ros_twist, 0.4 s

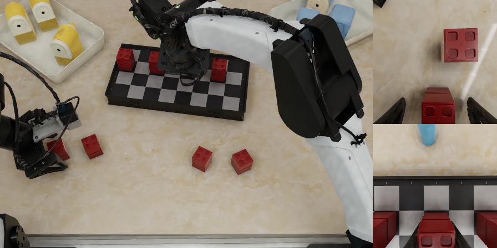R 421 6 59, 42 -8 -90, -17 -98 0, 31. L 234 281 22, 19 -40 -90, -91 -41 -1, 80. Camera -127 3 713, 52 1 -85, -1 -100 -1

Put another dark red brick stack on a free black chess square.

right_twist: {linear: {x: 0.000, y: 0.000, z: -0.001}, angular: {x: -0.01, y: 0.01, z: 0.00}}
right_gripper: {position: 0.026}
left_twist: {linear: {x: 0.000, y: 0.002, z: 0.000}, angular: {x: 0.00, y: 0.00, z: 0.00}}
left_gripper: {position: 0.080}
